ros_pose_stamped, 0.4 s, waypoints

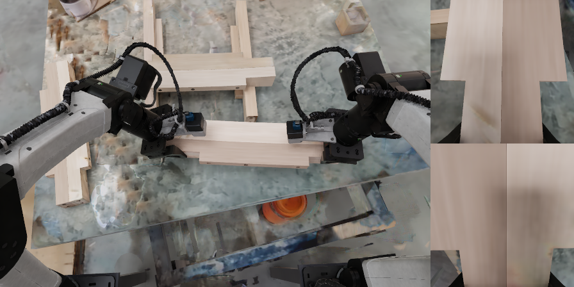R 276 -259 104, 1 11 -99, 100 -10 -1, 56. L 307 53 83, -6 -60 -79, -99 10 0, 56. Camera 56 6 723, 36 -4 -93, -4 -100 3
right_pose: {position: {x: 0.2759, y: -0.2590, z: 0.1042}, orientation: {x: -0.740, y: -0.670, z: -0.041, w: 0.041}}
right_gripper: {position: 0.0557}
left_pose: {position: {x: 0.3068, y: 0.0526, z: 0.0825}, orientation: {x: 0.636, y: -0.702, z: 0.214, w: 0.238}}
left_gripper: {position: 0.0558}

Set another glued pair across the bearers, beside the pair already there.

right_pose: {position: {x: 0.3146, y: -0.1786, z: 0.1025}, orientation: {x: -0.711, y: -0.699, z: -0.055, w: 0.059}}
right_gripper: {position: 0.0444}
left_pose: {position: {x: 0.3188, y: 0.1339, z: 0.0983}, orientation: {x: 0.664, y: -0.680, z: 0.217, w: 0.224}}
left_gripper: {position: 0.0444}
